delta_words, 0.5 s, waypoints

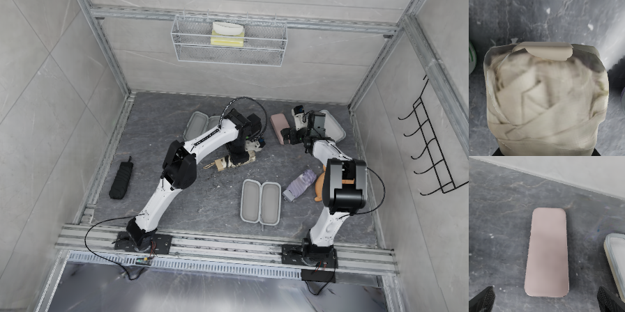R 268 878 652, -23 64 73, 95 0 30, 93. L 28 916 526, -1 100 0, 35 0 -94, 50. Camera 985, 2 86 51, 100 -2 0

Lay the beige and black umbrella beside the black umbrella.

R left 2 down 73 away 21 tipnear 1 cw 2 open 1 L left 73 near 15 ccw 18 close 43
